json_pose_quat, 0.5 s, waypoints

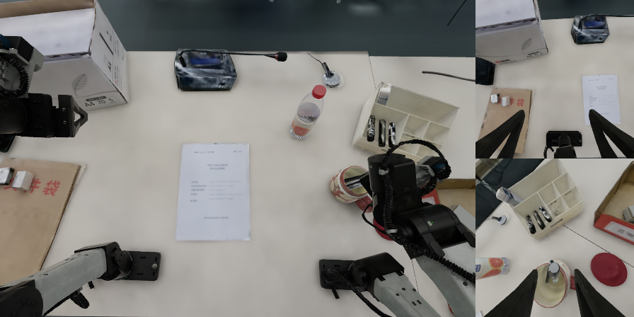R 227 -343 149, 56 -42 -71, -75 -63 -22, 53. L 273 352 323, 48 1 -88, -1 -100 -1, 94. Camera 54 2 728, 34 2 -94, 4 -100 0
{"right": {"position": [0.227, -0.343, 0.149], "rotation": [0.063, 0.821, -0.425, 0.376], "gripper": 0.053}, "left": {"position": [0.273, 0.352, 0.323], "rotation": [0.004, -0.969, 0.004, -0.248], "gripper": 0.094}}

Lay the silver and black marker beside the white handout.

{"right": {"position": [0.234, -0.340, 0.132], "rotation": [0.065, 0.822, -0.425, 0.373]}}
